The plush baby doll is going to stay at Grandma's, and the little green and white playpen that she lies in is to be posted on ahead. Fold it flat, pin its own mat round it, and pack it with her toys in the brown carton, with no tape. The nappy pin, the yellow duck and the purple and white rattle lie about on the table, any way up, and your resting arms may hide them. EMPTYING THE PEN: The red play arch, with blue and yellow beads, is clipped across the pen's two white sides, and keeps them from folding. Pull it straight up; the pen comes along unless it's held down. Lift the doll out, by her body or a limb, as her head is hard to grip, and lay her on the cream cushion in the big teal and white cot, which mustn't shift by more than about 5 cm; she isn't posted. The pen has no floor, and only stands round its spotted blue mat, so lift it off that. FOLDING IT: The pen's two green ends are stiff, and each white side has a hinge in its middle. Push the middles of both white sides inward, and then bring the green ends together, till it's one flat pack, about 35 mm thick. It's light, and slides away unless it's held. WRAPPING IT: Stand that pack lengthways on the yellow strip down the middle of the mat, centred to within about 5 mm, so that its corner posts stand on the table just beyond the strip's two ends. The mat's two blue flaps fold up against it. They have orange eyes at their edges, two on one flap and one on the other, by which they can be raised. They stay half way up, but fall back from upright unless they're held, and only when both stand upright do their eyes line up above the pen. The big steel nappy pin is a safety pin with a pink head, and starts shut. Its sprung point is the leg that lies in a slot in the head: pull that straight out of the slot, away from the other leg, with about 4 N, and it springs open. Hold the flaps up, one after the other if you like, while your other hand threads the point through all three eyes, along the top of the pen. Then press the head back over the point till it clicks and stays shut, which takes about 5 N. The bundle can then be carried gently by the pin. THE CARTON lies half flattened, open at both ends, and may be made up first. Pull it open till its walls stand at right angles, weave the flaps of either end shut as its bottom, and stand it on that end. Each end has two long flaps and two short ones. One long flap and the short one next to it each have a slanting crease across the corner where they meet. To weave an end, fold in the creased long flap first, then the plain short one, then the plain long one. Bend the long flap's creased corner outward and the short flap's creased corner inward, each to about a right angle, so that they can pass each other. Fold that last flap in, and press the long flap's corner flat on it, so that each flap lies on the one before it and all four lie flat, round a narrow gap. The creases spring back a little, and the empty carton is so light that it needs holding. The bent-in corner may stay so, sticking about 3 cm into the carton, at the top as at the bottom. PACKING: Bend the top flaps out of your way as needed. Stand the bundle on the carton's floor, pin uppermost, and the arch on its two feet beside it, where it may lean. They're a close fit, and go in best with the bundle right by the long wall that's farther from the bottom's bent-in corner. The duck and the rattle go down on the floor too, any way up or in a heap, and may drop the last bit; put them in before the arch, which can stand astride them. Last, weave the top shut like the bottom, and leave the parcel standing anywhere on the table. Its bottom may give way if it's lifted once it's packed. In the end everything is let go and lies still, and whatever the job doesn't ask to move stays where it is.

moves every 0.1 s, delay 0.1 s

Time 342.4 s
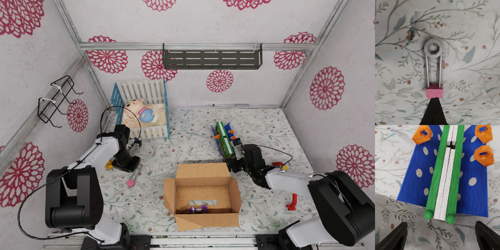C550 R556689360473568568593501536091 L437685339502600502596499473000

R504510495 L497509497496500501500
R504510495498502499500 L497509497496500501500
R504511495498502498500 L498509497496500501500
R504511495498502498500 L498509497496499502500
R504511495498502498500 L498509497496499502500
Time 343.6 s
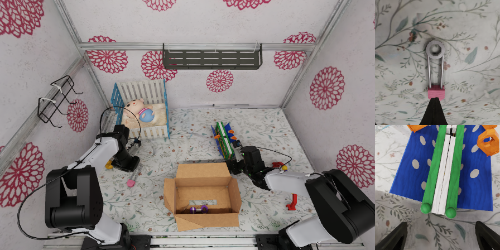C550 R557692358474569567593500535091 L437685339501600503596499472000

L498508496496499502500
L498508496496499502500
L498508497496499501500
L499507497496499501500
L499507497496499501500
L499507497496499501500
L499507497496499501500
L499507497496499501500
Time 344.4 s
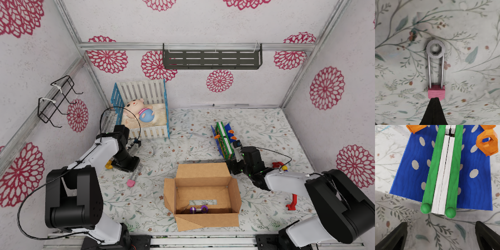C550 R557692358475569568594501535091 L436685339501600503596500472000

L499507497496499501500
L499506497497499501500
L500503498
hold
hold
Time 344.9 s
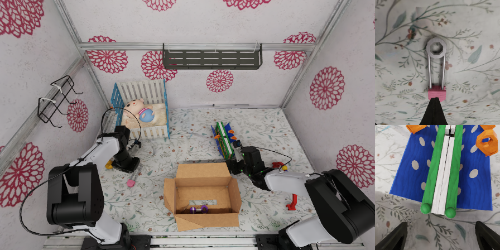C550 R557692358475569568594501535091 L436687338500600500596500472000

hold
R499504503505501501500 L501505499
R497508505509502502500 L501510499
R496510507512503504500 L500514499
R494505511516503505500 L500516501
R493495517518504507500 L500515503
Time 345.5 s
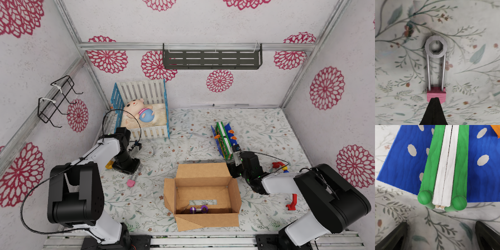C550 R557698357475568569594499534091 L436689338500600499596499473000

R494492518516503506500 L500515504
R496493516513503504500 L500513504
R498494514511503503500 L500511504
R498494513508502502500 L501509504
R499495513506502501500 L500508504
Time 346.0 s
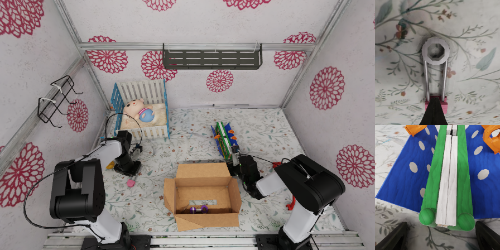C550 R555698362474553581595500531091 L436695337500600498596499473000

R499495513504501501500 L500508503
R498495514 L500509502
R499496513 L501507502
R498496513 L501507502
R498496514 L500507502
